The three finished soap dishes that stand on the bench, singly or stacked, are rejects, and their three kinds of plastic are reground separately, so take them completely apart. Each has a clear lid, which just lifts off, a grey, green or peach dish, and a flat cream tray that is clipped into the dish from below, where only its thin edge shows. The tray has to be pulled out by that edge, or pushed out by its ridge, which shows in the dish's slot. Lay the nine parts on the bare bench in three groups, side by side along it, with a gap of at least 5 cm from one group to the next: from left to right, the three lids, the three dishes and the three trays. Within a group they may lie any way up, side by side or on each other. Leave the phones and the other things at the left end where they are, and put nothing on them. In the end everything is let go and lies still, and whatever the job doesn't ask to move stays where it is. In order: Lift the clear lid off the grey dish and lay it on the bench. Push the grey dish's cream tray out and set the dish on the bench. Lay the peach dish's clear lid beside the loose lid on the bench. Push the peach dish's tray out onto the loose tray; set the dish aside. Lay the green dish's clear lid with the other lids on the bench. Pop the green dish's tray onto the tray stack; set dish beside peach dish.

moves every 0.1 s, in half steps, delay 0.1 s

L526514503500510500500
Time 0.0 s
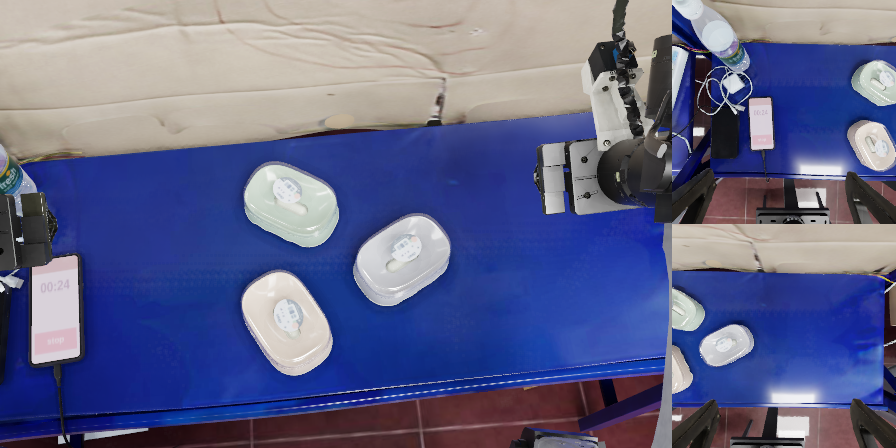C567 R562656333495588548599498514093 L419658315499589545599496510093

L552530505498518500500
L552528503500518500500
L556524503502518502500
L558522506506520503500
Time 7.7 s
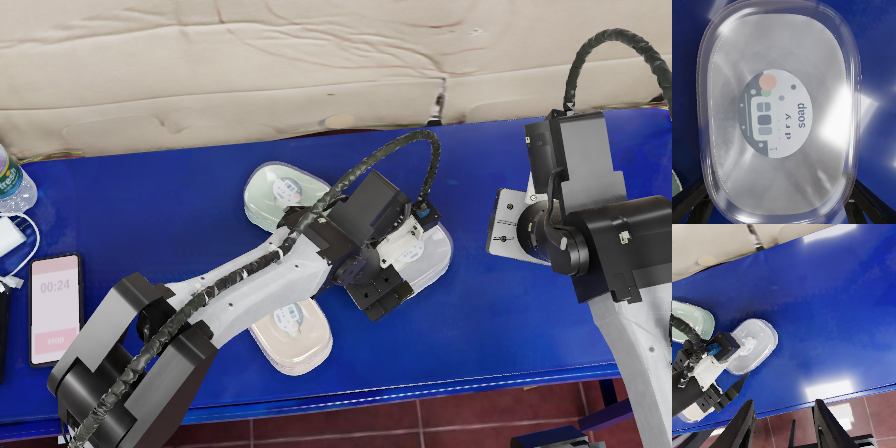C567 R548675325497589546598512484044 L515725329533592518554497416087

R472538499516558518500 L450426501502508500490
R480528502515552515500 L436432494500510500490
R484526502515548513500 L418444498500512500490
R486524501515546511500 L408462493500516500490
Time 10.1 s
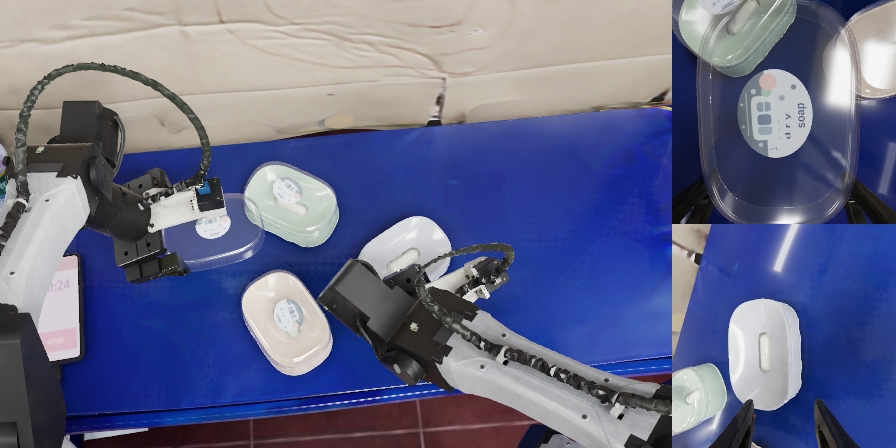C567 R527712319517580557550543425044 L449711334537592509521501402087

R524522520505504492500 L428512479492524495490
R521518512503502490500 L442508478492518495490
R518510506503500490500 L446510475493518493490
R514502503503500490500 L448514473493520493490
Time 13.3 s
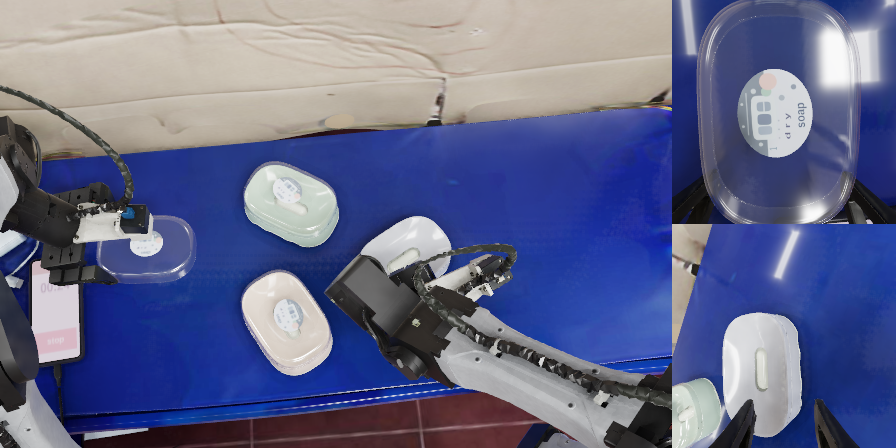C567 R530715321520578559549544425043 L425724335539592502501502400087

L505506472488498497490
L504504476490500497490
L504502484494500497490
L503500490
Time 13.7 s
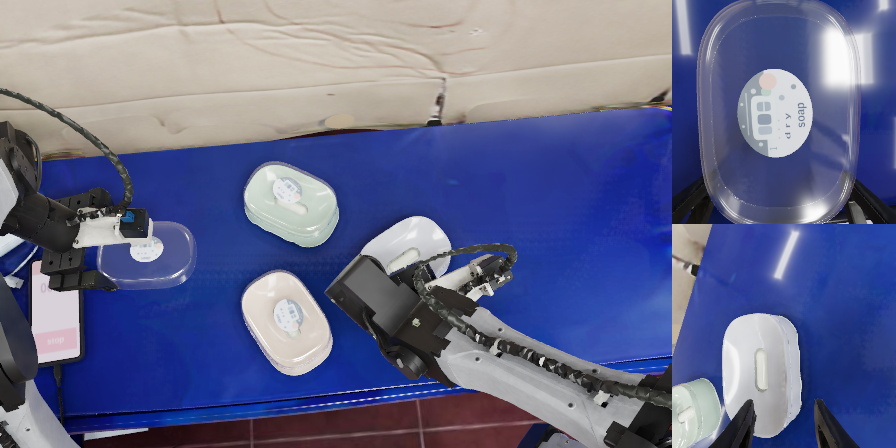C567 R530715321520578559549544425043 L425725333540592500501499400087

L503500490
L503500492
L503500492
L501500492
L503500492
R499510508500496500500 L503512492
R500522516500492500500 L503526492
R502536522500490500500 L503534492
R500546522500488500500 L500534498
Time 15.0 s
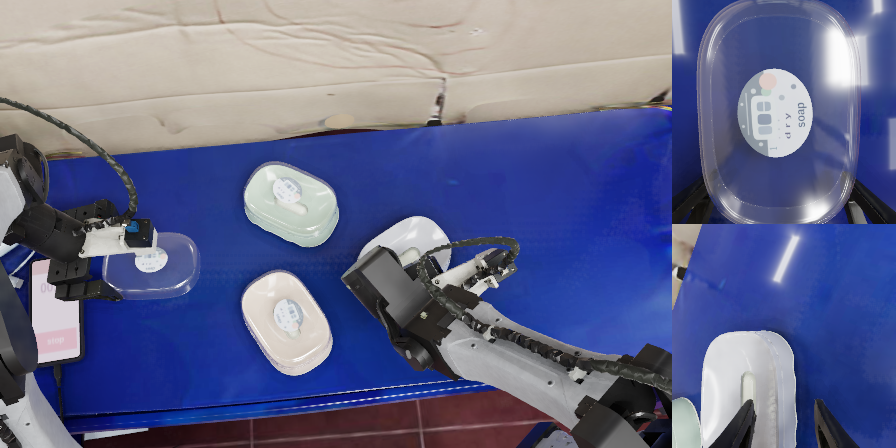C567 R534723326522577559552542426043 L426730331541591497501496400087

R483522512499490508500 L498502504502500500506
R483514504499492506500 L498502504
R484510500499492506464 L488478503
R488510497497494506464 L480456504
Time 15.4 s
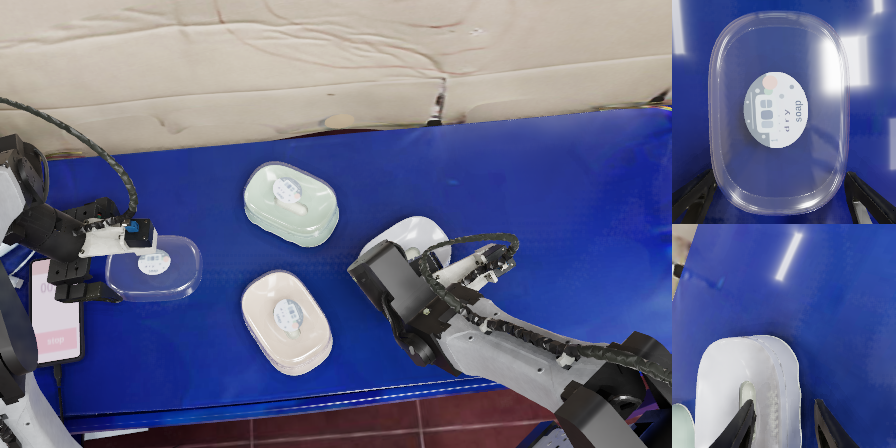C567 R534725329520577560553543427034 L426730331541591497501497400092

R490512495498494504482 L484426502500494502500
R491512493496494504500 L494406499500490502500
R491512493496494504500 L503422492498492502500
R491512493496494504500 L535438489496484504477
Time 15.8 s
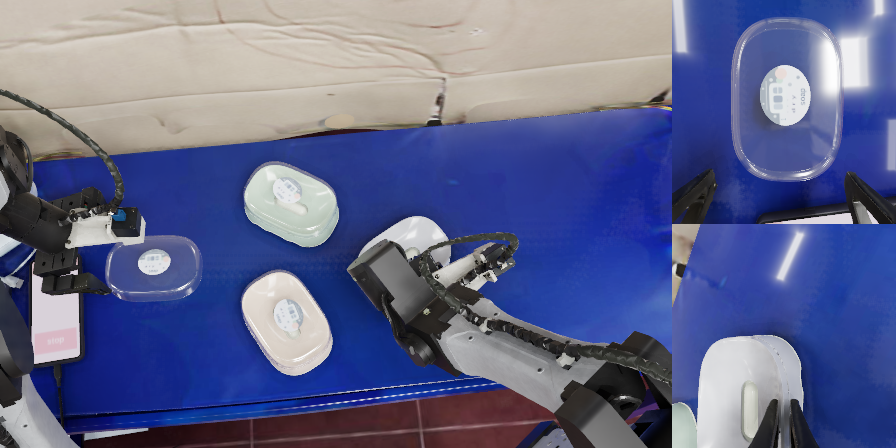C567 R533725329520577561553544427011 L423724332541591498504496400092

R491512493496496504490 L563456490494476503477
R491512493496494504490 L584466488491468505488
R493496493496496504504 L591470493491464505475
R492478495496496504500 L586472502495458506475
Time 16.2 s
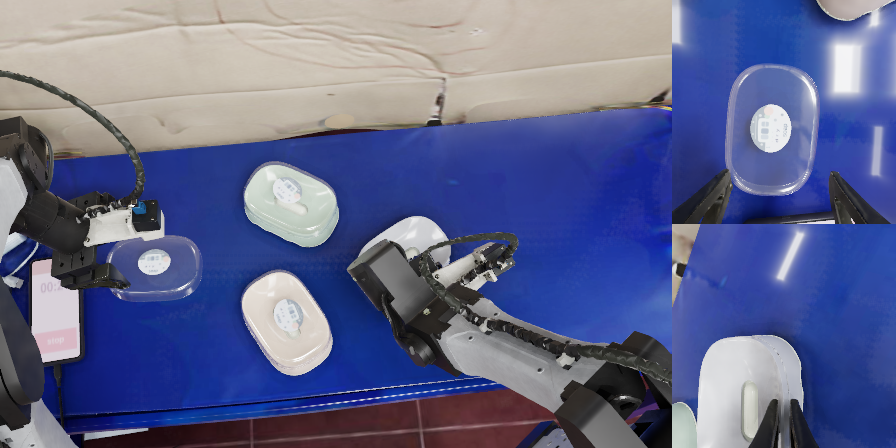C567 R533725329520577561553544427010 L433719329540591496512491401064

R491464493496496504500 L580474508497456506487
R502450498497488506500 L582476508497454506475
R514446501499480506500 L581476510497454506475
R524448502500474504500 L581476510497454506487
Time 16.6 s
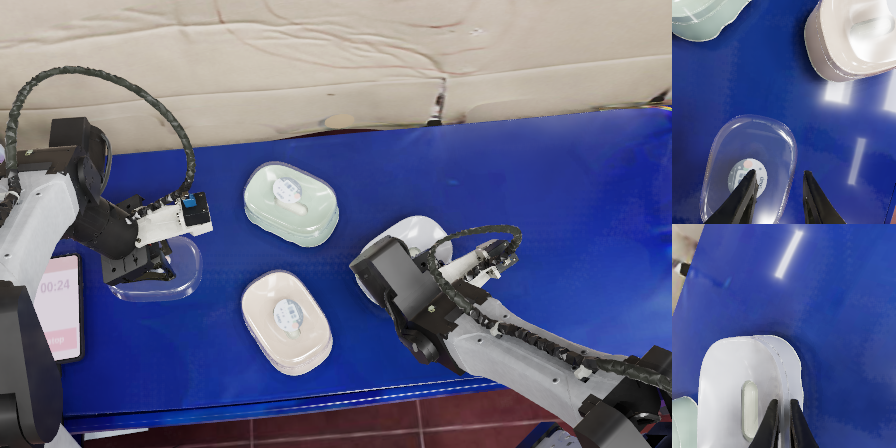C567 R534720328518578560554543428008 L447717327539592497528485405028

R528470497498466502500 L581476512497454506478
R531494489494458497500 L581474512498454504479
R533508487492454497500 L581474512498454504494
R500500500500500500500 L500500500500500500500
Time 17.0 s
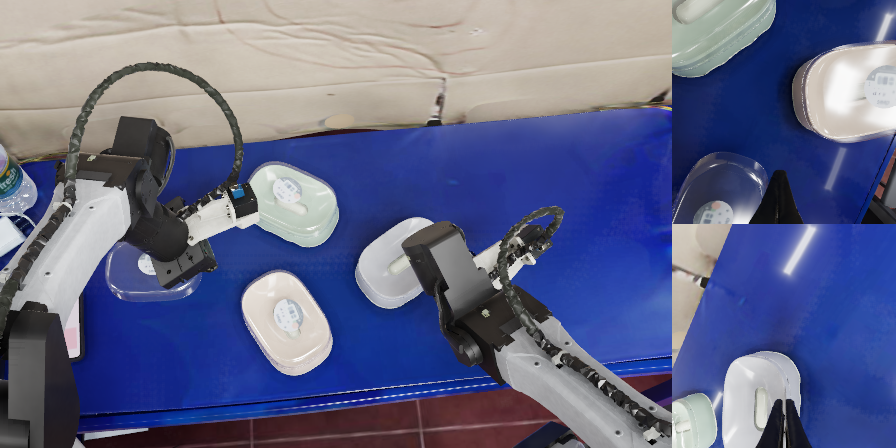C567 R542715329512578561561543433004 L462716326537593497543480412000

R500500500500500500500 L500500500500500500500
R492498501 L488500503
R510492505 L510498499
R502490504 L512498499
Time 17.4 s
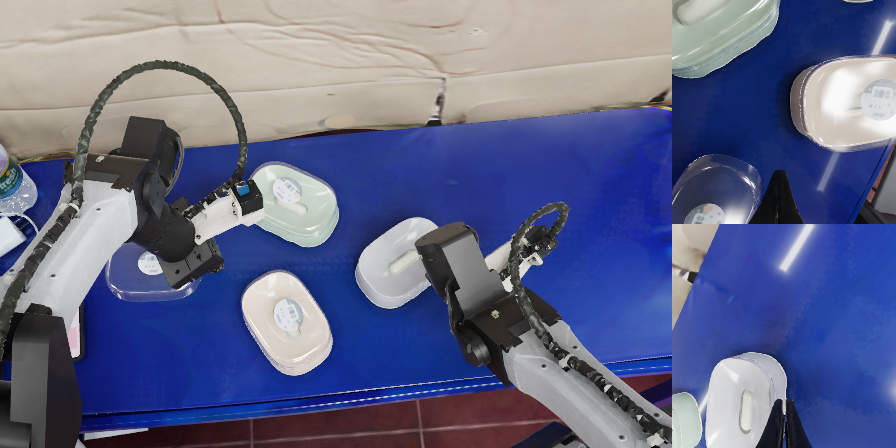C567 R544716328512579560562541433004 L462716326537593497546479414000

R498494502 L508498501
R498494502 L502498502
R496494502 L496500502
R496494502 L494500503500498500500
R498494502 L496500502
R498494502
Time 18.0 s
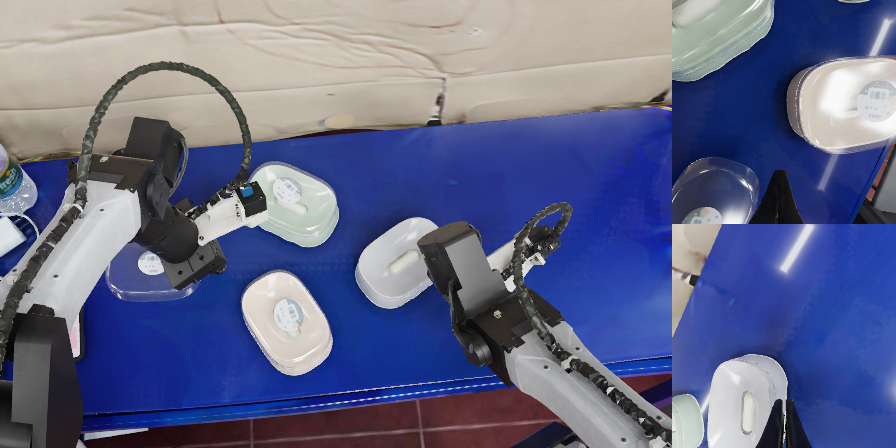C567 R544716328512579560562541433004 L463716325537593496545478414000

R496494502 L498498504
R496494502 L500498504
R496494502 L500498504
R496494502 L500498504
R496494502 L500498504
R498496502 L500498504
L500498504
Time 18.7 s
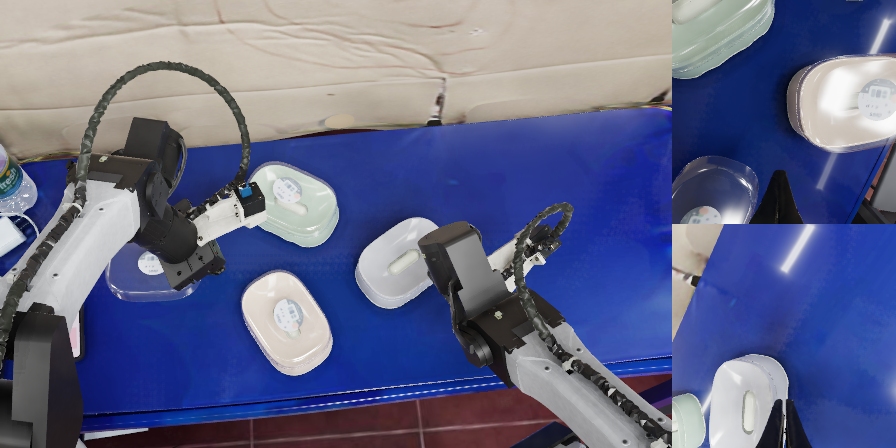C567 R544715328512579560562542433004 L462716325537593496546478414000

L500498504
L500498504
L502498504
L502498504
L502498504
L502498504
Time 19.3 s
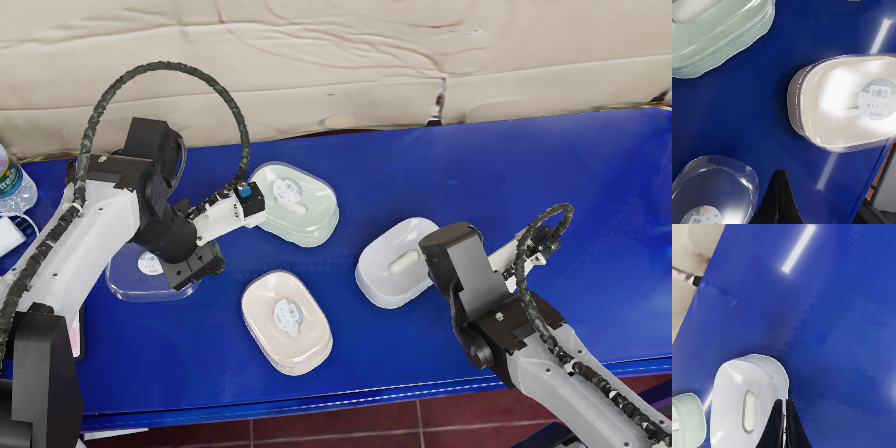C567 R544715328512579561562542434004 L462716325537593496546478414000

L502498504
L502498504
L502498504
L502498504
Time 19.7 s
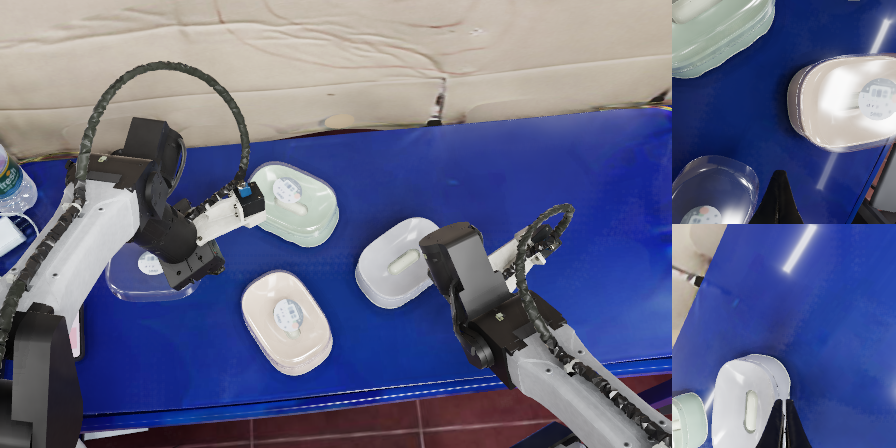C567 R544715328511578561562543434004 L462716326537593496546478414000

L502498504
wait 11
R479490486500504500523
R459480472500506500523
R442470458500510500528
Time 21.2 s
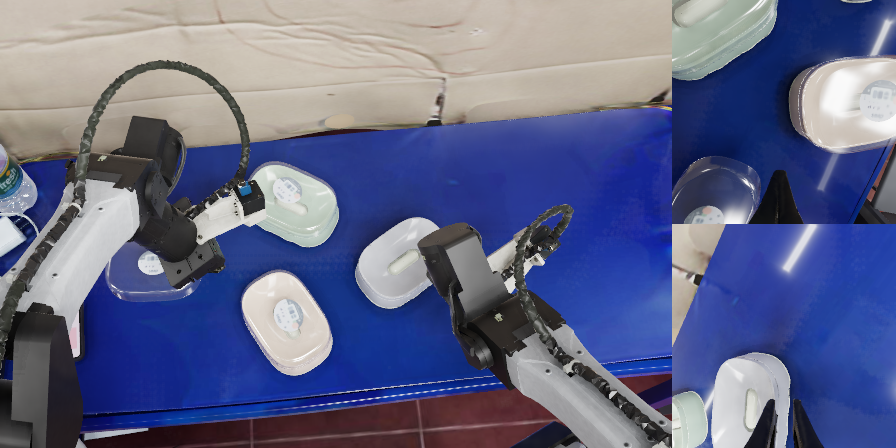C567 R542715327510579561562542434020 L462716326537593497546479414000

R447462463502516500516
R463468466502522498509
R486482475500522496500
R495500485500522496500
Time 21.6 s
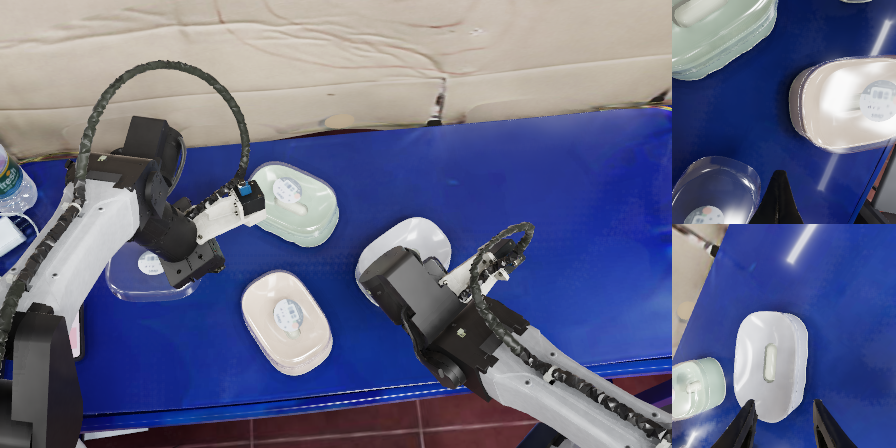C567 R530711321508579561561544435042 L462716326537593497546479414000

R496510496502520496500
R490514501502516496500
R492504503504510496500
R497498512506508499500
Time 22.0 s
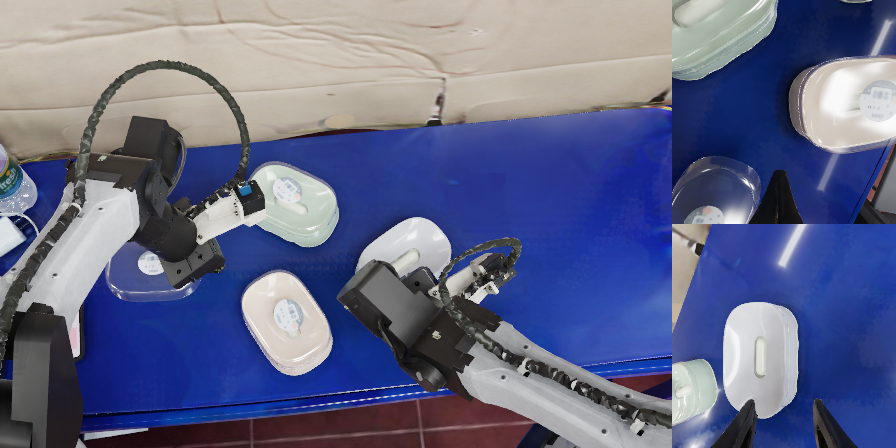C567 R529714319513580558558542430042 L462716326537593497546479414000

R500498516506506499500
R502502518506506499500
R506508517504504496500
R509512515505504494500
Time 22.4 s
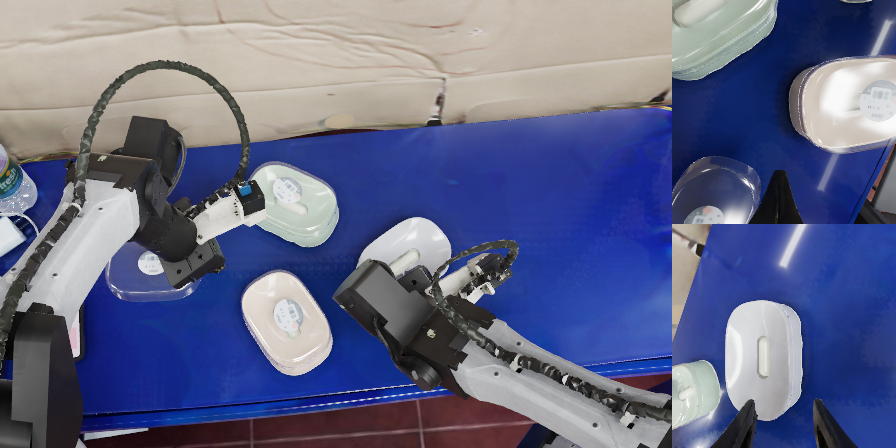C567 R528714320513579559556544430042 L462716326537593497546479414000

R511516513503502494500
R509514509501502492500
R509508507501500492500
R506504503501500494500
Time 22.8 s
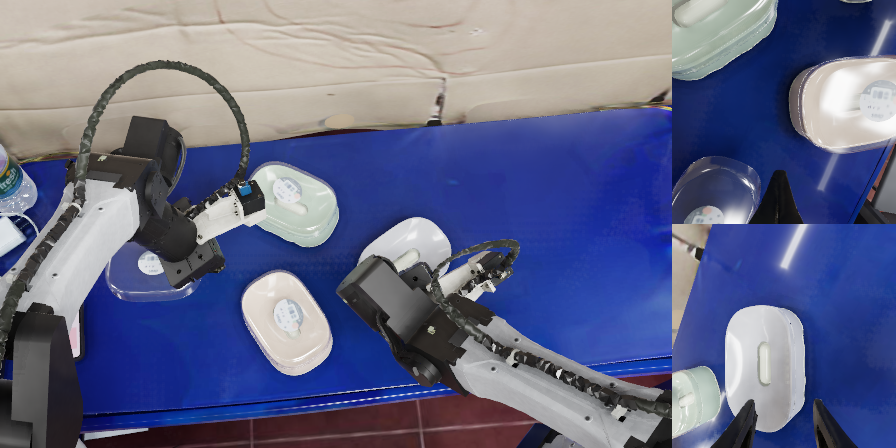C567 R529716322513579560555545429042 L462716326537593497546479414000

R508502501501500494500
R508504501501502494500
R508504501501502494500
R508504501501502494500
R508504499499502494500
R510504499499502494500
R510504499499502492500
R510504499499502492500
R508504499499502494500
R508504499499502494500
R508504499499502492500
R508504499499502492500
R508504499499502494500
R508504499499502494500
R508504499501502494500
R508504499501500494500
R508504499501500494500
R508502499501502494500
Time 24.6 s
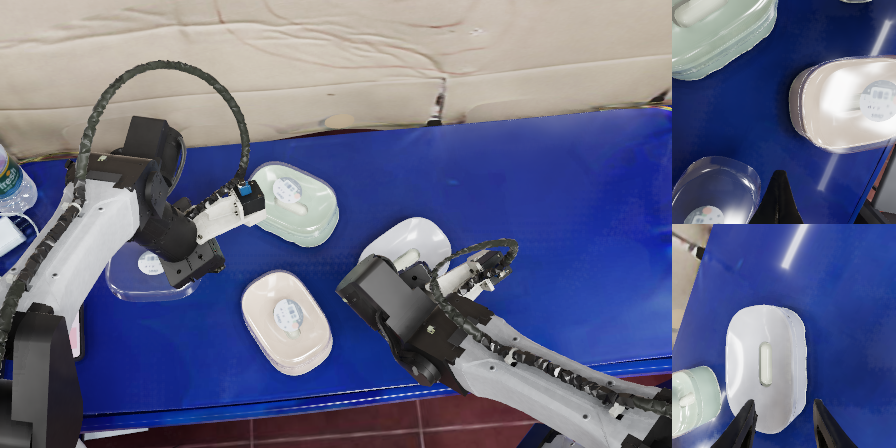C567 R529716322513579560555545430042 L462716326537593497546479414000

R508500501501502494500
R508500501501502494500
R508500501501502494500
R508500501501502494500
R511512507501502494500
R515524515501502494500
R518534522
R514536521
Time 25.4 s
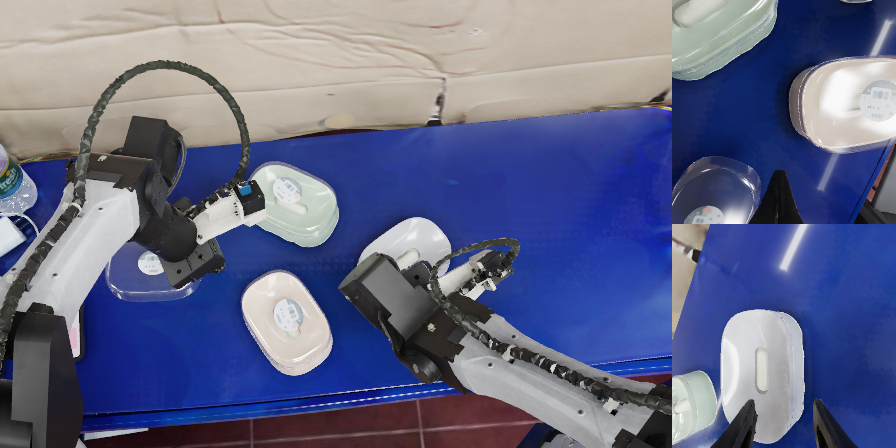C567 R530718323515579560555544429042 L462716326537593497546479414000

R504526520
R498520518
R496518516
R499520512
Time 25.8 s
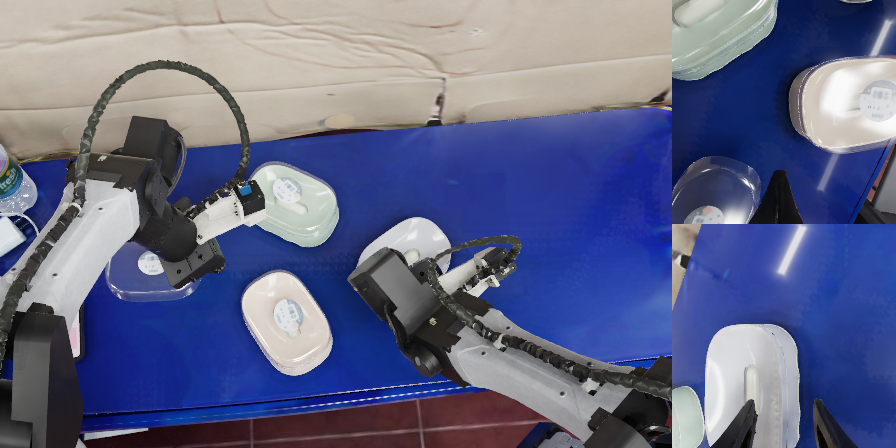C567 R533722326517578560555544429042 L462716326537593497546479414000

R499520510
R497520510
R497520510
R495518506
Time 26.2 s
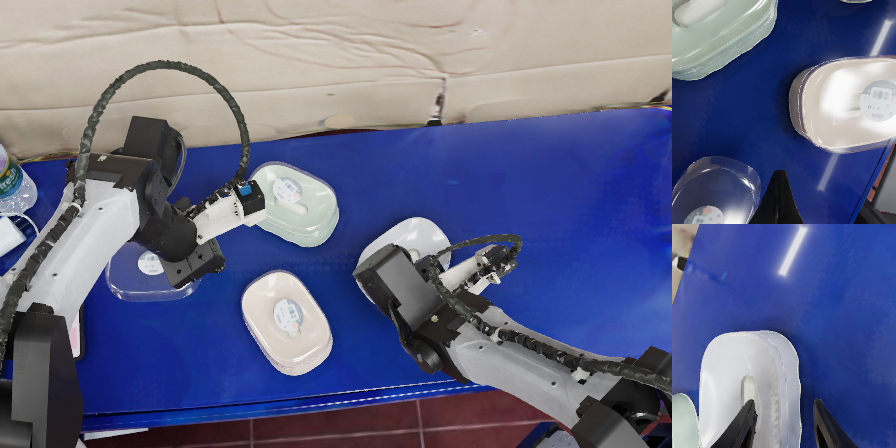C567 R533724328517578561555544429042 L462716326537593497546479414000

R496512502
R494508499
R494508497
R496508498
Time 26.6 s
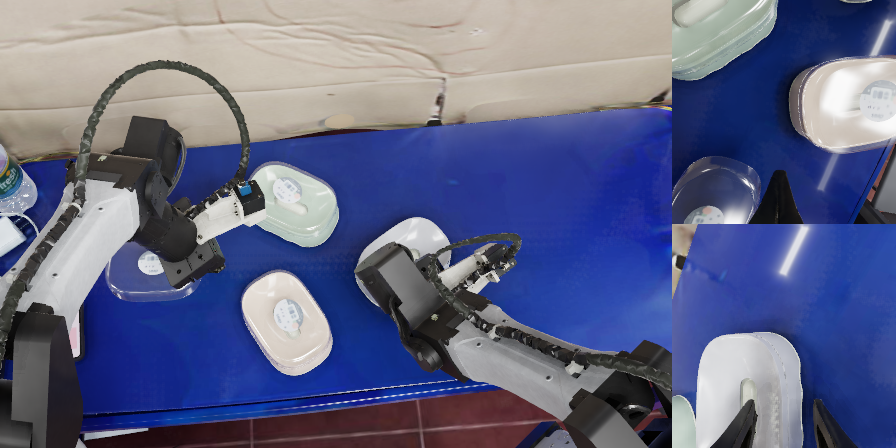C567 R533725328516577561555544429042 L462716326537593497546479414000

R496508498
R496508496
R496508496
R496508496
R496508496
R496508496
R498508498
R498506498
R498504498
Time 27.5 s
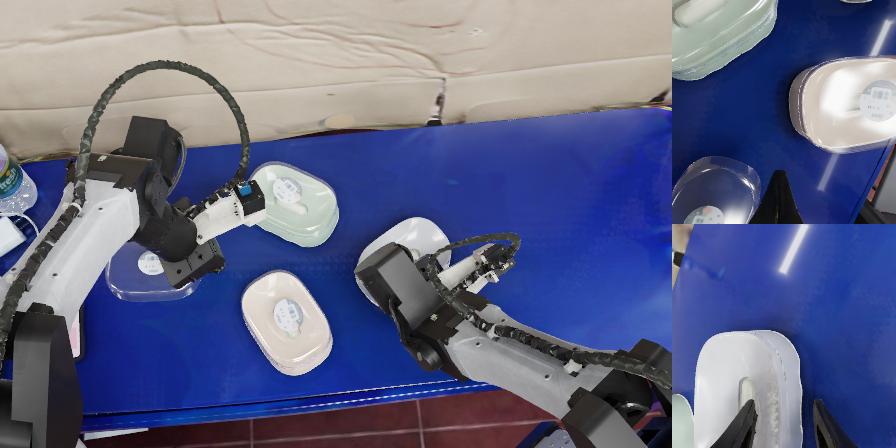C567 R533726328516578561555544429042 L462716326537593497546479414000

hold
hold
R500502500500502500465
R500502500500502500465
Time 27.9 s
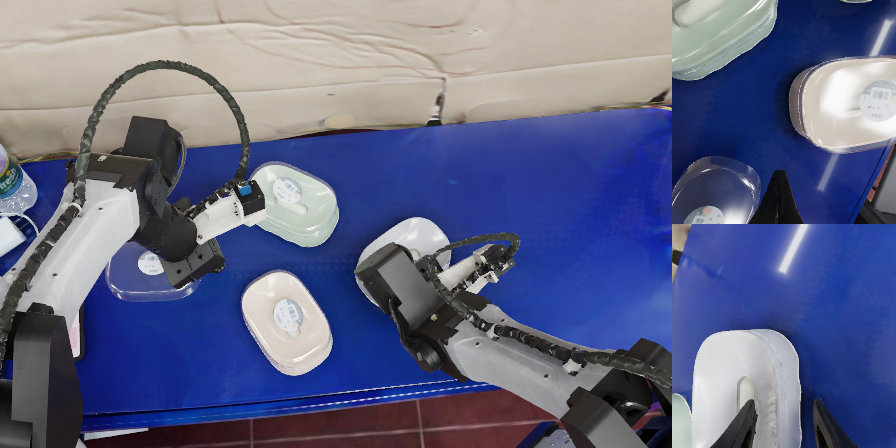C567 R533726328515578560556544429033 L462716326537593497546479414000

R500502500500502500482
R504504496496500498492
R505506494496500498493
R505506494496500498493
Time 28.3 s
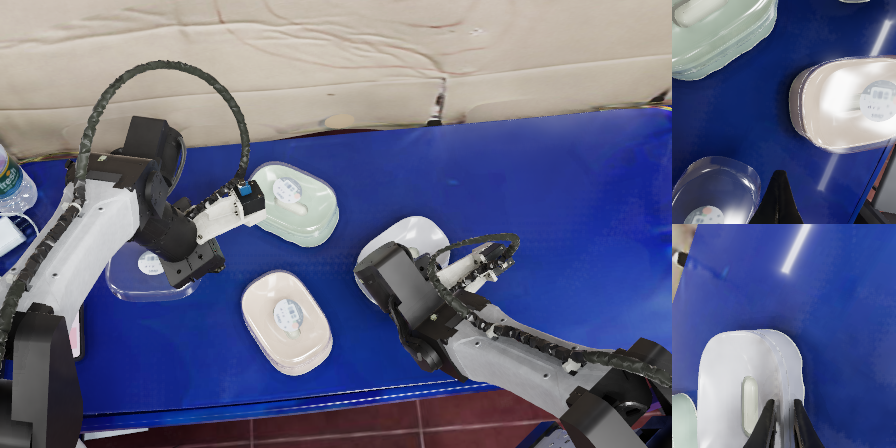C567 R532726329515577562555546430015 L462716326537593497546479414000

R505506494
R505506494
R505506494
R505506492
R505506494
R505506494
R505506494
R505506494
R505506494
R505506494
R503504494
R502504496
R502502496
R502498496
R502496496
R502494496
R502492496
R502490496
R502486496
R502486496
R502486496
R500488498498500500495
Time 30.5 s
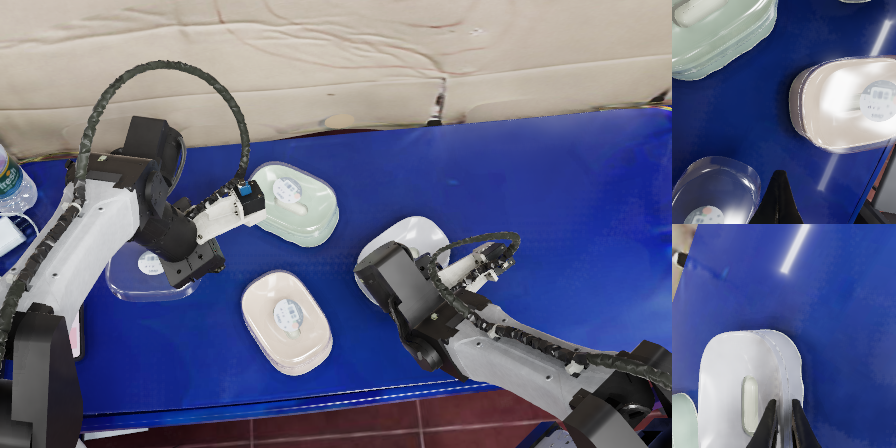C567 R533725328515578561555545430012 L462716326537593497546479414000

R500490500
R498488500
R498490500
R498490500
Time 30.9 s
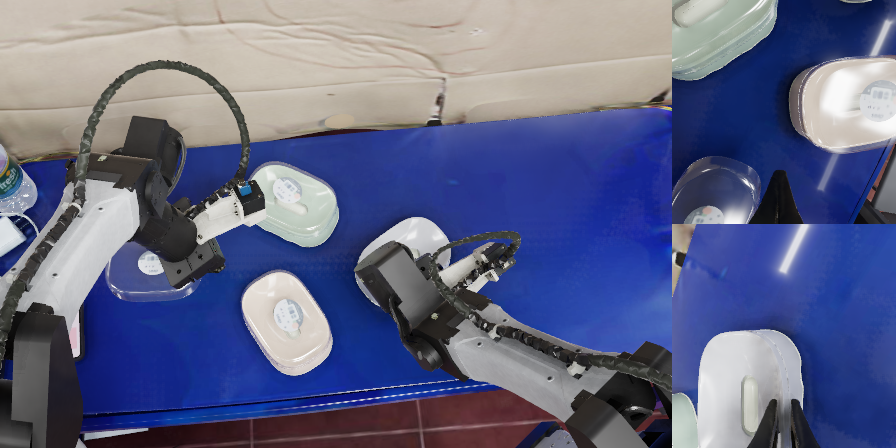C567 R533725328515578561555544429011 L462716326537593497546479414000

R498490502
R498490502
R498488502
R498490502
R498490502
R498490502
R498490502
R498490502
R498490502
R498490502
R498492504
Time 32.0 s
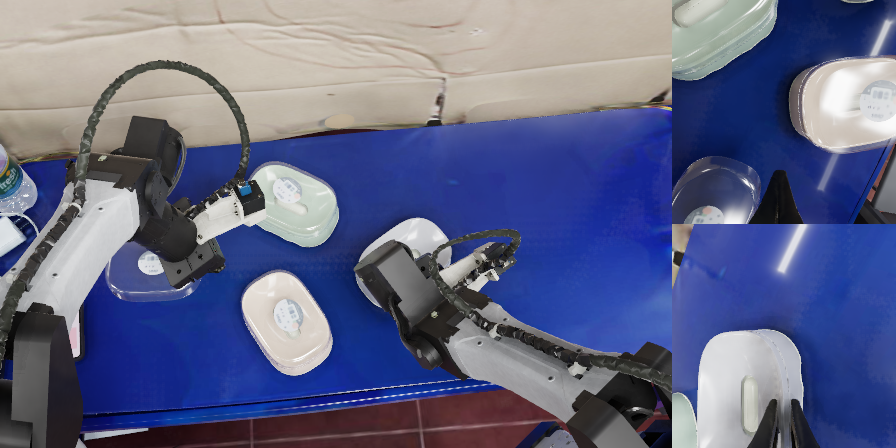C567 R533725328516579560556543429011 L462716326537593497546479414000

R498492504
R495490506
R495490506
R495492506
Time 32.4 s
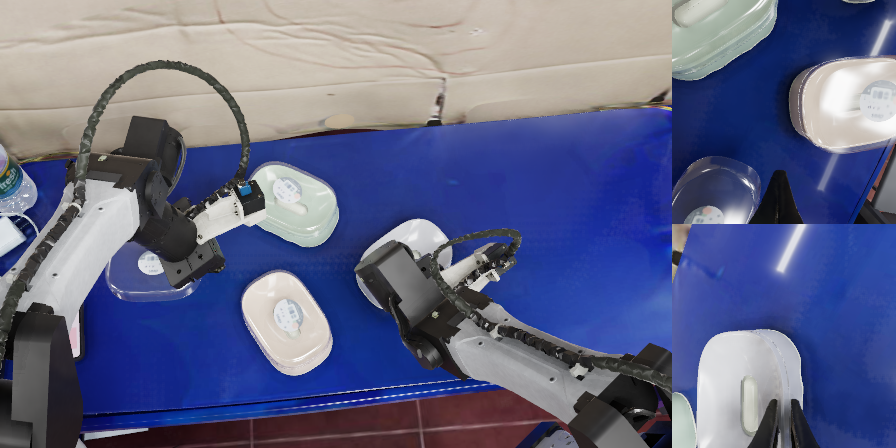C567 R533725328516579559556542429011 L462716326537593497546479414000

R495492506
R495492506
R495492506
R495492508
R495488508
R495486508
R495482508
R495480508
R493478509 L524492498498490500500
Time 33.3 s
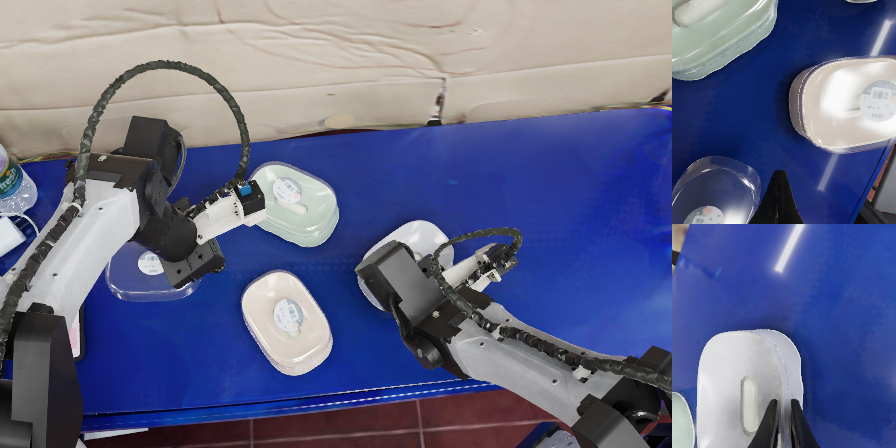C567 R534724327516580558556541428011 L462716326537593497546479414000

R493474511506502503490 L549486497496482500500
R495458514508498505490 L573478497494474499500
R499444514508496505490 L584470500496466500500
R501436514510494505490 L578466506498462500500
